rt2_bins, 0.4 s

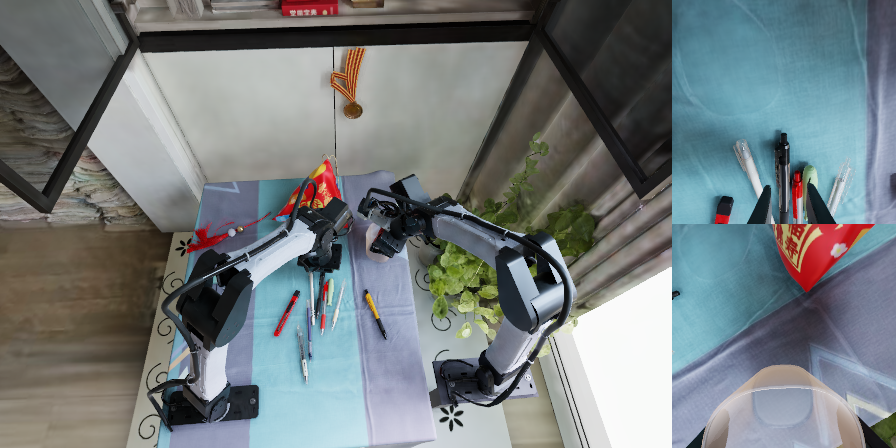R 359 -104 73, 25 43 -87, 85 -52 -1, 70. L 296 49 53, 7 -6 -100, -20 -98 5, 21. Camera -95 32 933, 51 -3 -86, -8 -100 -1

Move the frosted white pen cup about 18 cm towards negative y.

0 128 128 129 128 128 128 89 128 128 128 128 128 128 198
